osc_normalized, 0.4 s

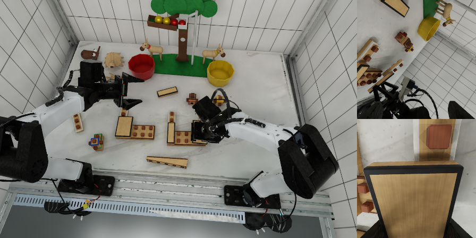R 212 -107 55, 20 23 -95, 7 -97 -22, 63. L 321 133 186, 39 -81 -43, 63 -11 77, 75. Camera -147 -41 847, 48 3 -88, 7 -100 1

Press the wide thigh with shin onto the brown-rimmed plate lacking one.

[-0.012, 0.005, -0.033, -0.018, 0.022, 0.001, 0.53, 0.000, 0.000, 0.000, 0.000, 0.000, 0.000, -0.63]
